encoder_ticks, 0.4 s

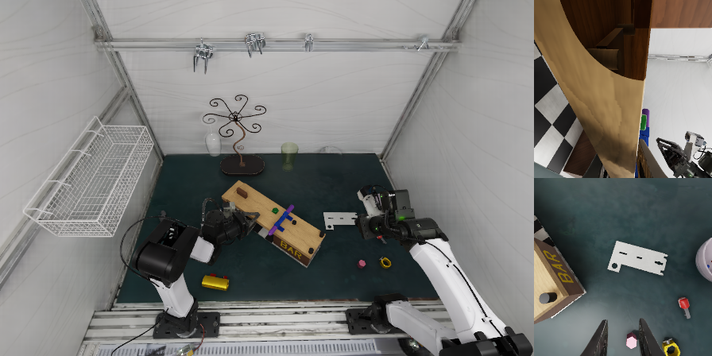R joints 7 56 54 -53 -5 -7, 258 -266 191, 55 15 -82, 25 -97 0, 27. L joints -18 100 24 62 34 -82, 335 89 99, 58 -79 -21, 12 -17 98, 24. Camera -135 66 887, 64 -2 -76, -2 -100 1
2132,2690,2664,1443,1994,1965,27,1841,3186,2318,2756,2436,1115,24

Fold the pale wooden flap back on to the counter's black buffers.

2132,2690,2664,1443,1994,1965,28,1834,3135,2323,2682,2415,1173,21
